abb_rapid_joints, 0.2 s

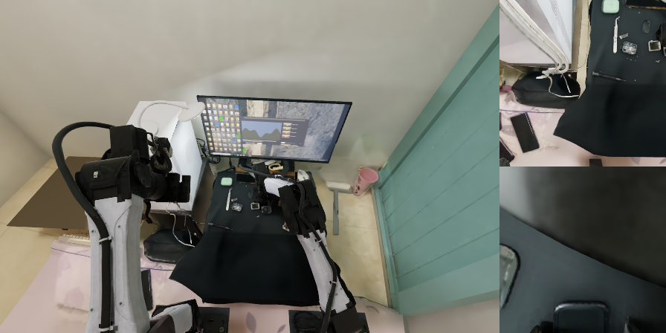R joints 21 153 109 -29 5 12, 512 -12 15, 30 5 -95, 15 -99 0, 48. L joints 13 76 98 -84 7 12, 272 246 443, 49 0 -87, 0 -100 0, 92. Camera -41 24 930, 63 3 -78, 3 -100 -1
T_ROB_R: MoveAbsJ [21.4,152.6,108.7,-28.9,4.6,11.9], vmax, fine, tool0;
T_ROB_R: g_MoveTo 48.0;
T_ROB_L: MoveAbsJ [13.1,76.0,97.7,-83.5,6.6,11.7], vmax, fine, tool0;
T_ROB_L: g_MoveTo 91.8;

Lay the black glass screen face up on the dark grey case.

T_ROB_R: MoveAbsJ [21.5,152.6,108.0,-28.9,5.0,12.0], vmax, fine, tool0;
T_ROB_R: g_MoveTo 48.8;
